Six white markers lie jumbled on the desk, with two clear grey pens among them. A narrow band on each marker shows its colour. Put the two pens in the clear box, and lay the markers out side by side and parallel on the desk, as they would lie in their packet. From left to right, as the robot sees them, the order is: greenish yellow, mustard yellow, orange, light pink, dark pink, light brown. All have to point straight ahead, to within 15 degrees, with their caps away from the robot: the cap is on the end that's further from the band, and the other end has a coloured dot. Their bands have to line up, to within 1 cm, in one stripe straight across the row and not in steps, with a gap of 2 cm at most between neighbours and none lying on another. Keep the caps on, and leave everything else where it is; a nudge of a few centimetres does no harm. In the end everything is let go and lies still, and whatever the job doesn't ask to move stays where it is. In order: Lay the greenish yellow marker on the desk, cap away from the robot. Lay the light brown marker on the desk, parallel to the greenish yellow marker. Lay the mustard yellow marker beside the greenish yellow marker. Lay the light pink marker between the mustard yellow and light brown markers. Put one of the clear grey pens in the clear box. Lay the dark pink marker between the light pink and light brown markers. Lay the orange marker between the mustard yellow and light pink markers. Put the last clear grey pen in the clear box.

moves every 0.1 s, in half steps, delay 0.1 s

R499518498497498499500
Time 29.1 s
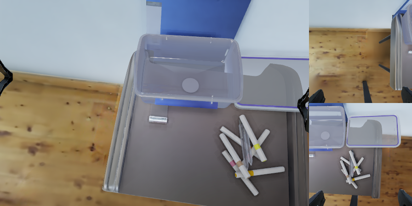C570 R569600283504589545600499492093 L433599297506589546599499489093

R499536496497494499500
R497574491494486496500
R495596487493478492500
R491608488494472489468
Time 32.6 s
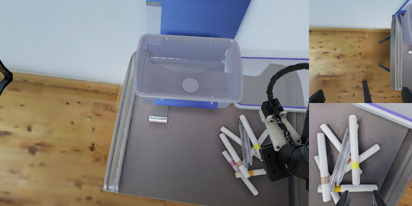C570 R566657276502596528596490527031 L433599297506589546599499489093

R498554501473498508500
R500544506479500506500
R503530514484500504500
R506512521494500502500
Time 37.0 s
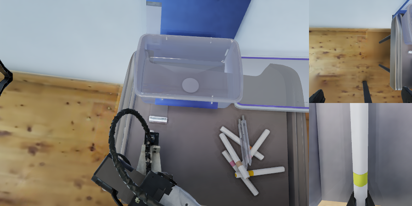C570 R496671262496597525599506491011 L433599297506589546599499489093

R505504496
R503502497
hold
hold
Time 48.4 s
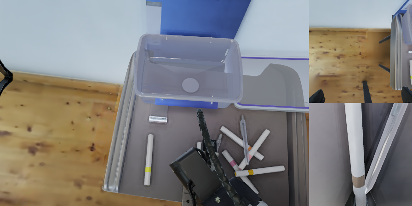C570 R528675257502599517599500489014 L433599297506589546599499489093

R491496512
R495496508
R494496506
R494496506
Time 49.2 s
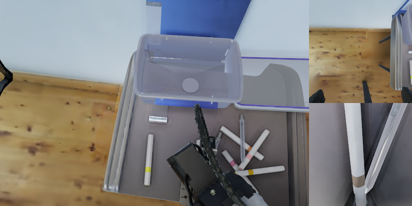C570 R527675259502599516599500487019 L433599297506589546599499489093

R500472500514502510500
R519440506530520519500
R544418503541540525500
R588432502530576523504
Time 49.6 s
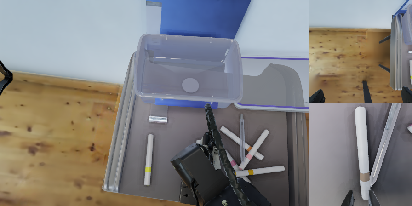C570 R527667262495596529598510483021 L433599297506589546599499489093

R620458503513606519500
R640494505492626518508
R637510503483632523506
R621504511491626527500
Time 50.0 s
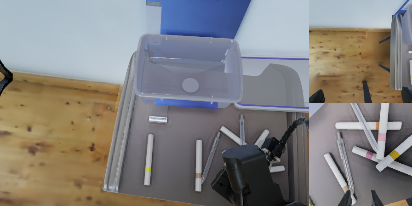C570 R546659265505592540573524436028 L433599297506589546599499489093

R604500516499616528500
R564500513504582522500
R535498513507552519500
R509494514509526512500
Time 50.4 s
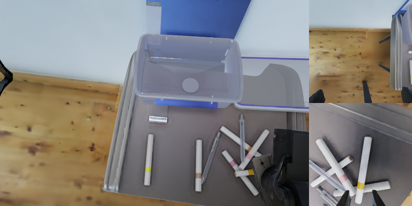C570 R563661265517595527522523405029 L433599297506589546599499489093

R498494513508510510500
R495496510506504506500
R495498508506502504500
R495498508506500504500
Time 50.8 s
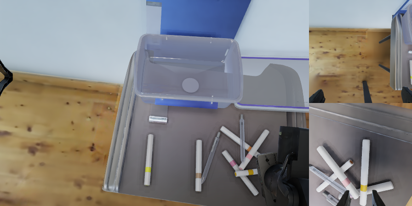C570 R564660266516595528514526404029 L433599297506589546599499489093

R495498508504500505500
R496498506
R497498503
hold
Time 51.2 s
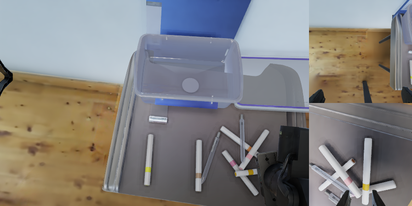C570 R563660267515595529513527405029 L433599297506589546599499489093

hold
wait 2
R501498504
R502500506499500496500
R500518506485502499500
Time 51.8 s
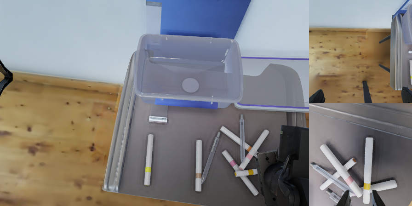C570 R563660267514594529513528405029 L433599297506589546599499489093

R500540506471504502500
R501554504461504504500
R500564500456502503500
R501554496465500502500
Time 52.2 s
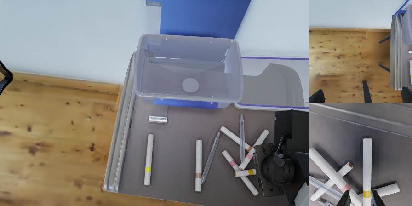C570 R564666268512598514510513401029 L433599297506589546599499489093

R501542496473498501500
R500530494479498501500
R498522490484498502500
R498516488487498500487
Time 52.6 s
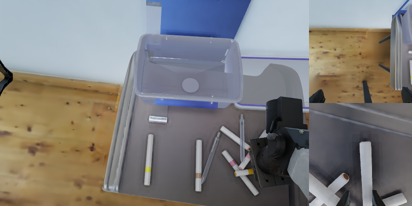C570 R564672270510599501510500400029 L433599297506589546599499489093

R497508486492498501487
R498506488494498500486
R498504488494498500493
R496504489494496500486
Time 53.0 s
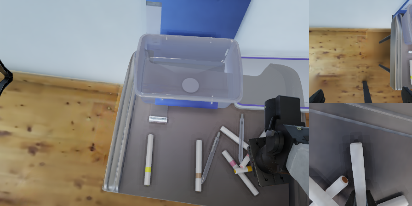C570 R564673270510599500510499400013 L433599297506589546599499489093

R495504487494496500489
R497504486494498500490
R500504487494498500490
R498504488494498500490
R498492488502498499490
R498478490511500496490
R488444491531492491490
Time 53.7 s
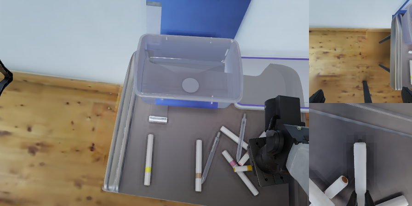C570 R564673269510599500510499401011 L433599297506589546599499489093

R480414499552486485490
R440420505548460487490
R408444510535438485490
R376482509514418484490
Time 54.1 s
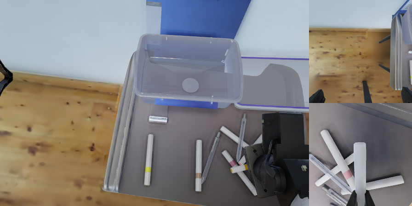C570 R556660270512596526525522406011 L433599297506589546599499489093

R363500509506408481490
R358504513507404478490
R352496526514400480490
R346500539514400484490
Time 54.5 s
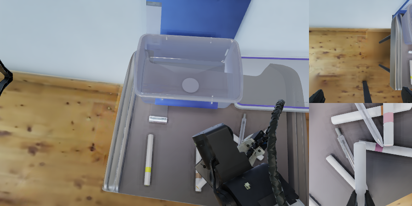C570 R533662268505596528572516432011 L433599297506589546599499489093

R341510547513400489490
R365530545506414487490
R390544538500428489490
R428534530500454494490
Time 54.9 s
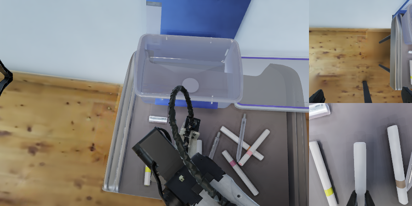C570 R511667270501597526597506475011 L433599297506589546599499489093

R454520525502474499490
R471502519506488504490
R478492516506494506490
R479490514507496508490
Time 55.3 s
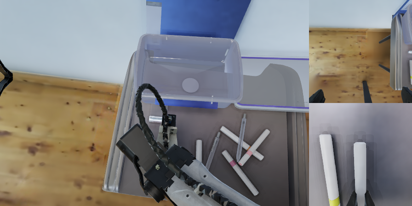C570 R507672272502597523599501489011 L433599297506589546599499489093

R481490513507496508490
R481492513507498508490
R483492512507498508490
R485492512505498507490
